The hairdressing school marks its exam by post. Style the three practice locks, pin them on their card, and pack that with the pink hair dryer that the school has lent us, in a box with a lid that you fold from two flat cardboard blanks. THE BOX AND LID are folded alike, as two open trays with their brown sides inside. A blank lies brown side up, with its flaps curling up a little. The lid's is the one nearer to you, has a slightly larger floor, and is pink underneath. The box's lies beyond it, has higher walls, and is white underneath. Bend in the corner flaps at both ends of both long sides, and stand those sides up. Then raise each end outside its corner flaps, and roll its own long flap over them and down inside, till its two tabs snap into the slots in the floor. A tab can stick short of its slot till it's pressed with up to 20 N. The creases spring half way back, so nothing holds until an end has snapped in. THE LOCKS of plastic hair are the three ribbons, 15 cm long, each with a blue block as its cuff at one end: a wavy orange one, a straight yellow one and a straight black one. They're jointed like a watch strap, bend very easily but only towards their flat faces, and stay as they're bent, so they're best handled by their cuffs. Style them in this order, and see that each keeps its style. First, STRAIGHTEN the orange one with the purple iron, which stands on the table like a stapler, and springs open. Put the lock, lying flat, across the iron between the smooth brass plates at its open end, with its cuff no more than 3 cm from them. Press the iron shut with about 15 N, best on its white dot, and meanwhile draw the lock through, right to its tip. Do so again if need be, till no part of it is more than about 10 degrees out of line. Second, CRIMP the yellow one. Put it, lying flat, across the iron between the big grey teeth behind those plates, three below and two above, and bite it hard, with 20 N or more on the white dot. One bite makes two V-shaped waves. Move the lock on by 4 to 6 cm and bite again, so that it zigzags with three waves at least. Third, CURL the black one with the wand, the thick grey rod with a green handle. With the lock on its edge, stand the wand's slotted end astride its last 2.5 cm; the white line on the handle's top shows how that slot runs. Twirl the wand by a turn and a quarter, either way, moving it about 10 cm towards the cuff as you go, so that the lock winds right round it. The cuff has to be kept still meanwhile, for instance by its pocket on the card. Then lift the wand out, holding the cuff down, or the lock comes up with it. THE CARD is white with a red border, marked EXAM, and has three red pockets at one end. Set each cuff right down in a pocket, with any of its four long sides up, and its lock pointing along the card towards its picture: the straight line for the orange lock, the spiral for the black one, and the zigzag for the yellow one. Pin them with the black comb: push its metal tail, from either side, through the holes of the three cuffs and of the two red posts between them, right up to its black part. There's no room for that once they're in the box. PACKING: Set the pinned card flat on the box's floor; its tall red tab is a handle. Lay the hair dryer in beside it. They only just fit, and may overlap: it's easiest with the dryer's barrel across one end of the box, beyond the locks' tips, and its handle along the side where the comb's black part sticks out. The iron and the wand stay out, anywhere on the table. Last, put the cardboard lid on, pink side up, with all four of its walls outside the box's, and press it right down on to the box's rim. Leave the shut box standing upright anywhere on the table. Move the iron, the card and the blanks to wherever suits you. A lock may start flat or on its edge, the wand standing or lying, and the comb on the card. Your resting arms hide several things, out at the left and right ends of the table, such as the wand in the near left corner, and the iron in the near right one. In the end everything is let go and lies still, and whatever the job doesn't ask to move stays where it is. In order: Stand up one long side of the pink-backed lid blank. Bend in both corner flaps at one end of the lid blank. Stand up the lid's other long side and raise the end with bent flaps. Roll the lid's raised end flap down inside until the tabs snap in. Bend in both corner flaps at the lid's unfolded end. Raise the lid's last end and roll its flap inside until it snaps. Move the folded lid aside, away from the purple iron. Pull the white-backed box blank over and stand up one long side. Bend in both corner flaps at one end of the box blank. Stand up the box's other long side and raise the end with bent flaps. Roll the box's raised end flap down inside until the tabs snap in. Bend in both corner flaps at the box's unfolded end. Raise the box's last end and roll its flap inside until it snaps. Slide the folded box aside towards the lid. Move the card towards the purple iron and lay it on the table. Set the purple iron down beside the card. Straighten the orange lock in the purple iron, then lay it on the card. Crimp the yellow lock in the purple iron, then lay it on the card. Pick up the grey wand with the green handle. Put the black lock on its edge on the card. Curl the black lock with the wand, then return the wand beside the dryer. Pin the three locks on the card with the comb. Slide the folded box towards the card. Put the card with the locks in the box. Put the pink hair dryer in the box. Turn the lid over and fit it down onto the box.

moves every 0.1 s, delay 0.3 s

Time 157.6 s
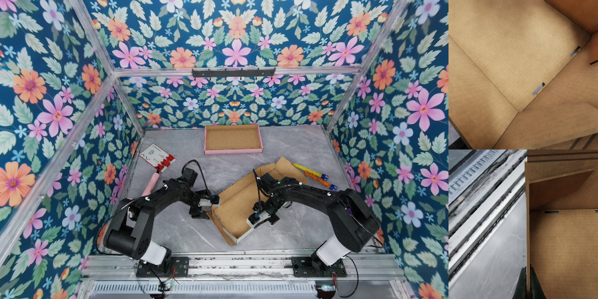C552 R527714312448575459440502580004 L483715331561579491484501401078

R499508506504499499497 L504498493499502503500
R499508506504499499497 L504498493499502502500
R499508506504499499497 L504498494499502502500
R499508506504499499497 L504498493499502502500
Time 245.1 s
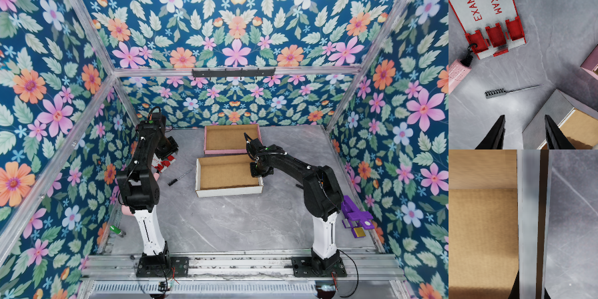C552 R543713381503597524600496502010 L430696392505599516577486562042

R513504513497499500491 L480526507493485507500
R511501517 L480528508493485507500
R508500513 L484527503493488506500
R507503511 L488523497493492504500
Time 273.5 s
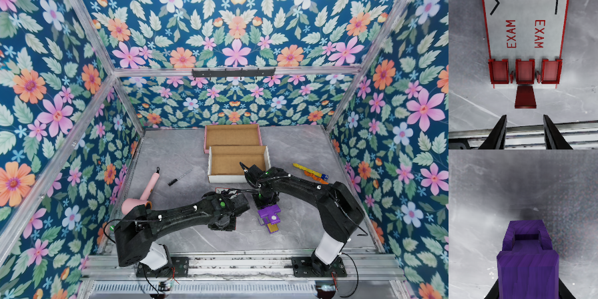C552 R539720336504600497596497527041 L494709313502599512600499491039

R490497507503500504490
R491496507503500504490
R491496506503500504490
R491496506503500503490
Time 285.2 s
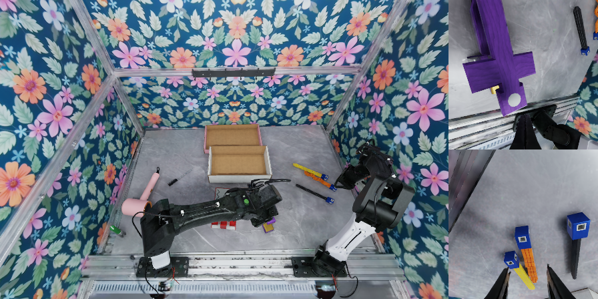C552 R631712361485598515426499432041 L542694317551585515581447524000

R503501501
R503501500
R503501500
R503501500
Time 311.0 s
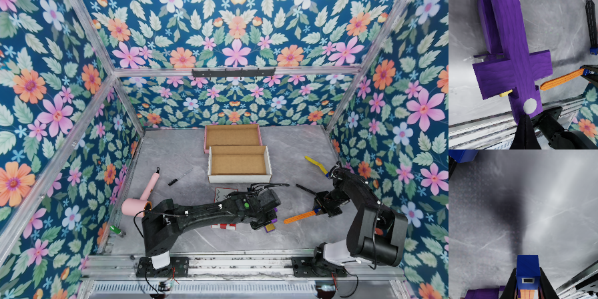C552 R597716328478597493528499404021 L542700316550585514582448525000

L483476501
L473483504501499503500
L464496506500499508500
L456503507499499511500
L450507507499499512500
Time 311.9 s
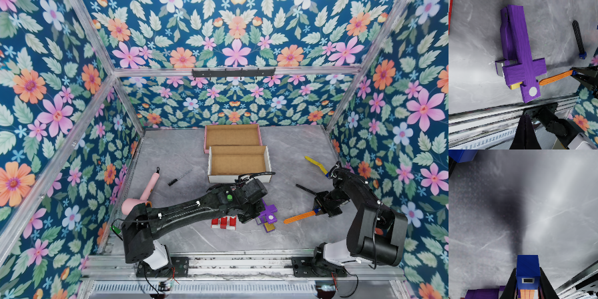C552 R597716328478597492528499404021 L526687320548586517582449525000

R500477500 L456514503498501512500
R500468499 L449514503498500513500
R499473495 L458513501498500511500
R497472491 L457513500497501511500
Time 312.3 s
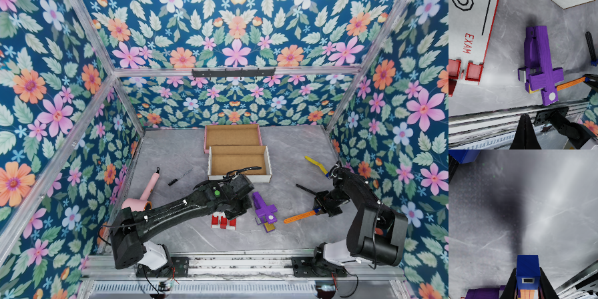C552 R597713329479598493528500404021 L512687323541590518586456526000

R496470490 L455514501497502512500
R497464492 L449514503496501512500
R497470492 L458513500497501511500
R494475490499496500490 L459512498496502510500
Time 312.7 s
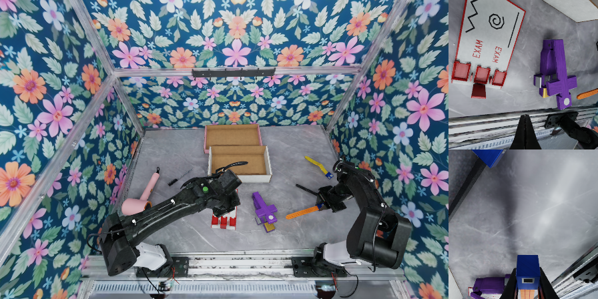C552 R598704330479598494528500404021 L500687326535592519588461527000

R490479488499493501490 L456513498495503510500
R489477490500490500490 L450513499494502511500
R490480492501490500490 L458512498495502510500
R490485492501490500490 L460512495494504510500
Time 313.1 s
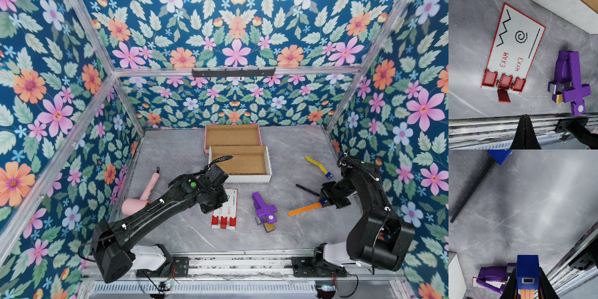C552 R597697330479598494530500405021 L488686328529594519590466528000

R490490492501490500490 L458512496494504510500
R489492493502489500490 L452511498493503510500
R491493495502491500490 L460511496494503509500
R491493496503490500490 L461510494494504508500
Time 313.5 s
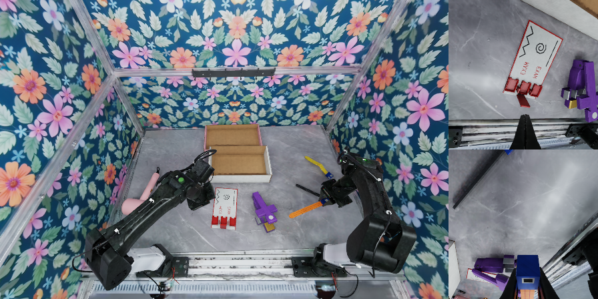C552 R595693329479598493537501407021 L478686330525595518591471529000

R490493496504488500490 L460509495494504508500
R488493496505486499490 L454509497493503508500
R490494496504488499490 L463509496493503508500
R487496496505485500490 L479508494494505506500
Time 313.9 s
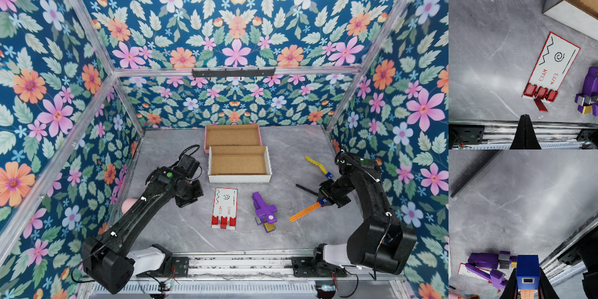C552 R593692329480598493547503412021 L463686333518597516593477530000

R485498496505480500490 L492507494495505504500
R481498495506476500490 L496506495496503503500
R479499495507473499490 L497506496496502502500
R480501495507473499490 L498506497496501502500
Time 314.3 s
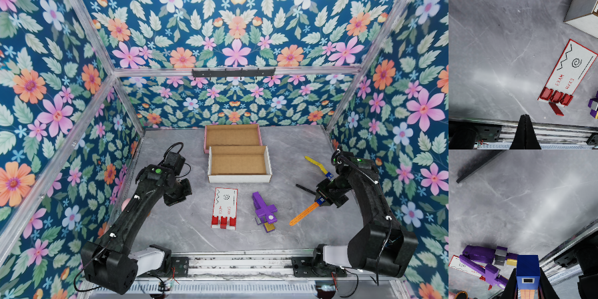C552 R589691329481598494561507421021 L456687333515598514594481529000

R480502495507473499490 L498506497496500502500
R481503496507473499490 L498506497497500502500
R481503496507473499490 L498506497497500502500
R481503497507473499490 L498506497496500502500
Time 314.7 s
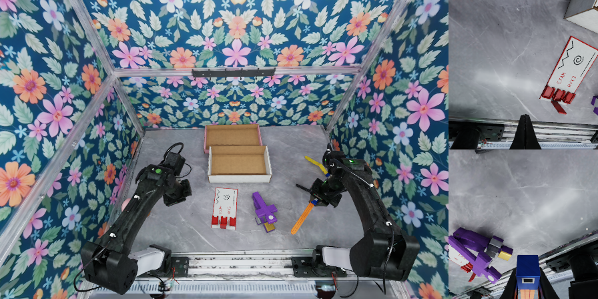C552 R582690328483599496580511441021 L456687332515598513594482528000

R482503497507473499490 L498506497496500502500
R482503497508473499490 L498506497496500502500
R482502497508473499490 L498506497497500502500
R481502497508473499490 L498506497497500502500
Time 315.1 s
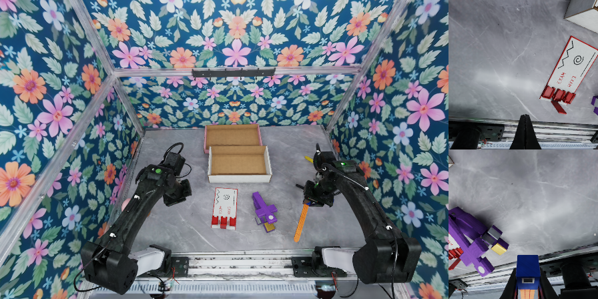C552 R577690328485599497592513462021 L456687332515598513594482528000

R481502498507473499490 L498505498497500501500
R481503497507472498490 L498506498497499501500
R481503497507472498490 L498506498497500501500
R481503498507473498490 L498506497497500502500
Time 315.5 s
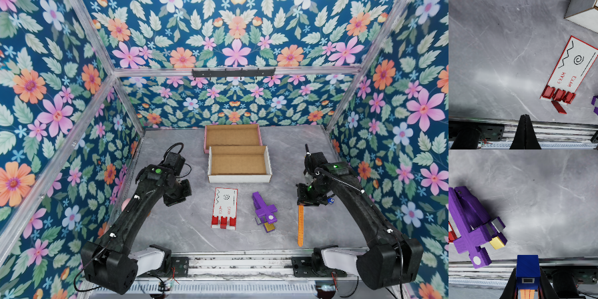C552 R571690327487599500598513489021 L456687332515598513594482528000

R482503498507473498490 L498506497497500502500
R482503499507473498490 L498506497497499502500
R481502499506473498490 L498506498497499501500
R481502499506473498490 L498506498497499501500
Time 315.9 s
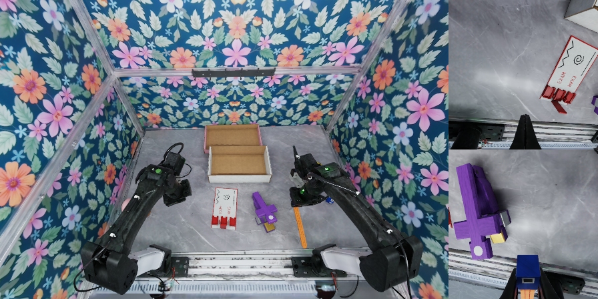C552 R565690326489599501598511517021 L456687332515598513594482527000

R480502500506473498490 L498506497497499501500
R480501501507472498490 L499506497497500501500
R479500502507472498490 L498506497497500502500
R479499503507472499490 L498506498497499502500
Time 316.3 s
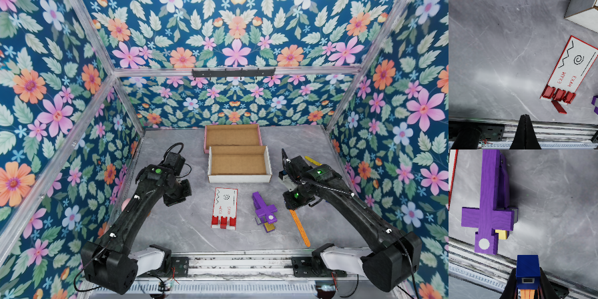C552 R559691325491600503588506546021 L456687332515598513594482527000

R478498504507473499490 L498506497497499502500
R478498504507472499490 L498505497497499501500
R477498503507472498490 L498506498497499501500
R477498503507472498490 L498506498497499501500
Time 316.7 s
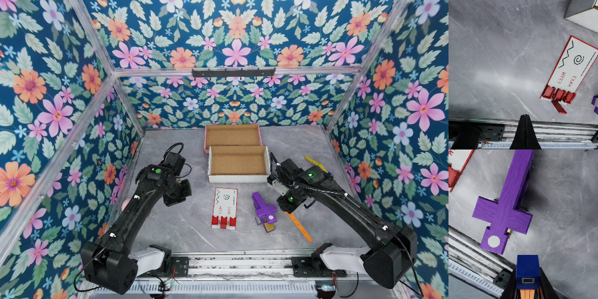C552 R554691325493600505572502569021 L456687332515598513594482527000

R477498503507472498490 L499506497497500501500
R478498503506472498490 L498506497497500502500
R477498503506472498490 L498506497497499502500
R477498502506472498490 L498506497497499502500
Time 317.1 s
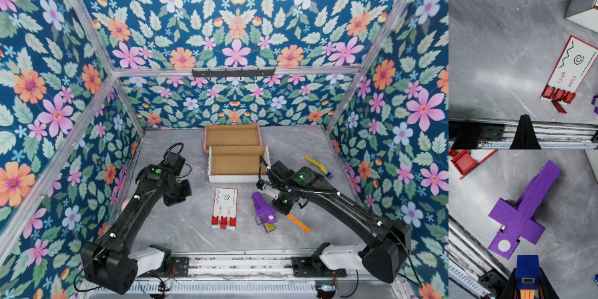C552 R548691325494600507553497585021 L456687332515598513594482527000

R477498502506472498490 L498506498497499501500
R477498501505472498490 L498506498497499501500
R477498501505472498490 L498506498497499501500
R477499501505472497490 L499506497497500501500
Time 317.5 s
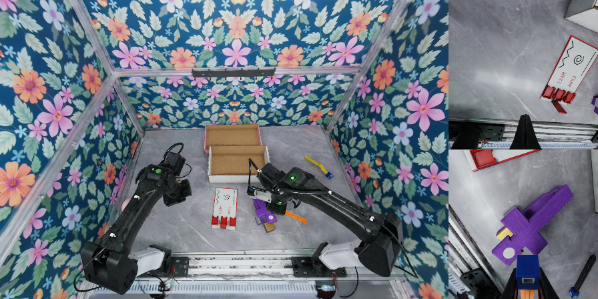C552 R542691325496599510528492596021 L456687332515598513594482527000

R477499500505472497490 L498506497497500502500
R477499501505472497490 L498506497497499502500
R478499500504472497490 L498506497497499502500
R479498500504473497490 L498506497497499501500
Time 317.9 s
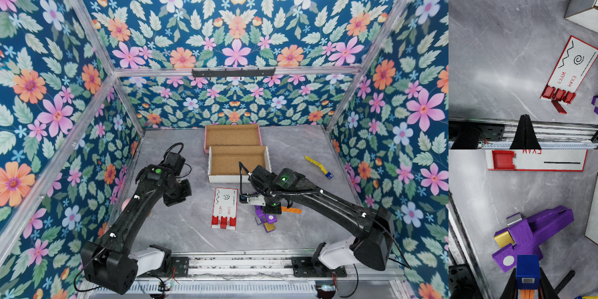C552 R536691325497599512501488599021 L456687332515598513594482527000

R481498500504476497490 L498506498497499501500
R484499499503479498490 L498506497497499501500
R489499499502486499490 L498506497497500502500
R490499499502487499490 L498506497497500502500
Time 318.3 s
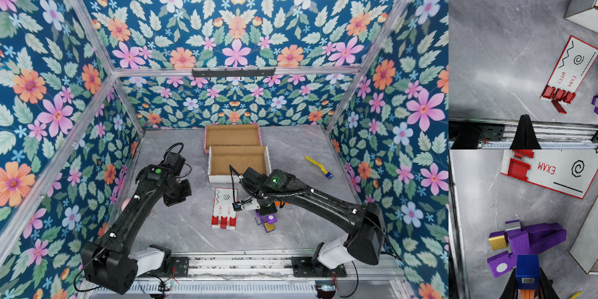C552 R530691325498599515475485596021 L456687332515598513594482527000

R488499499502487499490 L498506497497499501500
R486499498502486498490 L498506498497499501500
R486500498501485498490 L498506497496499501500
R490500498501489499490 L498506497497500502500
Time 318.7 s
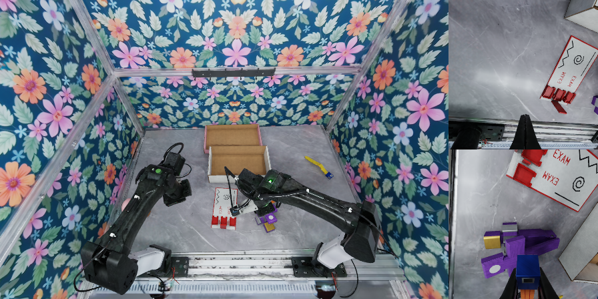C552 R527691326498599517460484590021 L456687332515598513594482527000

R494500498500493500490 L498506497497500502500
R496500498500496500490 L498506498497499502500
R496500498 L498506498497499501500
R496500498 L498506498497499501500
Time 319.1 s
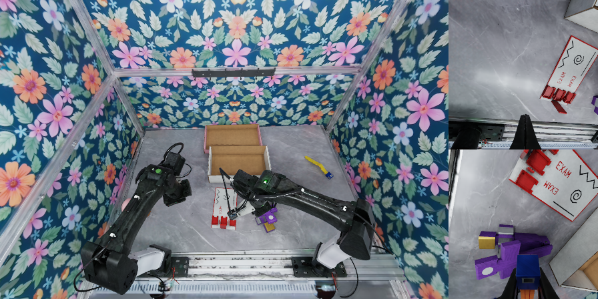C552 R525691326498599517452484586021 L456687332515598513594482527000

R497500497 L499506497497499501500
R497500497 L499506497497500501500
R497500497 L498506497497499502500
R497500498 L498506497497499502500
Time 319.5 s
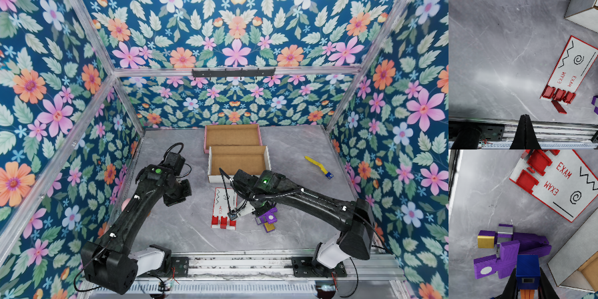C552 R525691326498598517450484585021 L456687332515598513594482527000

R498500498 L498506498497499502500
R498500498 L498506498497499501500
R498500498 L498506498497499501500
R498500498 L498506497497499501500
R498500498 L499506497497500501500
R498500498 L498506497497499502500
R498500498 L498506497497499502500
R498500498 L498506497497499502500
L498506498497499501500
L498506498497499501500
R493500500501492499490 L498505498497499501500
R487500500502484497490 L499505497497500501500
R483500499502478495490 L499506497497500501500
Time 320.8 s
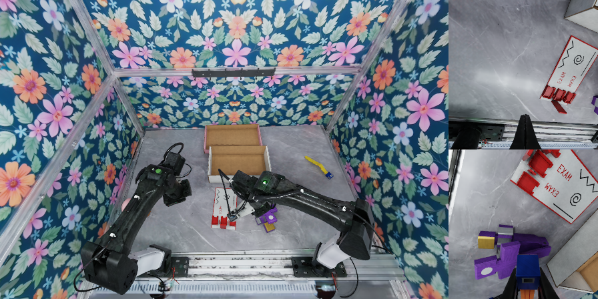C552 R524691325498598517450484585021 L456687332515598513594482527000

R482500500503475494490 L499505498497500501500
R484500500503474493490 L499505498497499501500
R486500500503473493490 L499505498497500501500
R487500499502473492490 L499505498497500501500
